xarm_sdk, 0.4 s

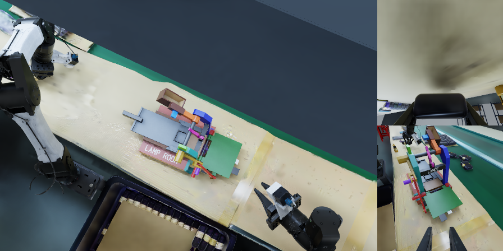R 209 -170 204, 37 84 -41, 91 -41 0, 23. L 262 662 49, -31 37 -87, -76 -65 0, 60. Camera 64 -26 1053, 24 12 -96, 45 -89 0
right.set_servo_cartesian([208.5, -169.8, 203.5, -179.6, -66.1, 65.7])
right.set_gripper_position(204)
left.set_servo_cartesian([262.1, 661.6, 49.1, -179.7, 29.1, -49.6])
left.set_gripper_position(539)

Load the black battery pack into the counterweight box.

right.set_servo_cartesian([208.5, -169.6, 203.6, -179.7, -66.1, 65.8])
right.set_gripper_position(210)
left.set_servo_cartesian([347.8, 595.0, 125.8, -163.3, 30.7, -38.0])
left.set_gripper_position(171)
